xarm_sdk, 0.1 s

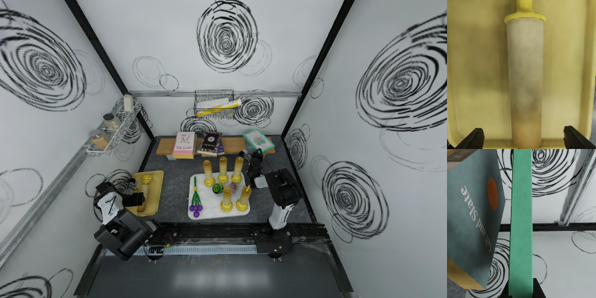R 450 -280 177, 92 -40 -3, 1 -5 100, 15. L 162 454 85, 30 5 -95, 13 -99 -1, 73. Camera -110 -40 885, 63 -1 -78, -1 -100 0
right.set_servo_cartesian([449.8, -280.4, 176.8, 91.6, -2.5, 66.5])
right.set_gripper_position(139)
left.set_servo_cartesian([162.3, 453.8, 85.4, -179.2, -17.8, 7.4])
left.set_gripper_position(693)

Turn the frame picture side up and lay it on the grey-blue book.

right.set_servo_cartesian([450.2, -279.7, 157.4, 90.0, 0.2, 64.4])
right.set_gripper_position(0)
left.set_servo_cartesian([162.3, 453.8, 85.5, -179.2, -17.8, 7.4])
left.set_gripper_position(698)
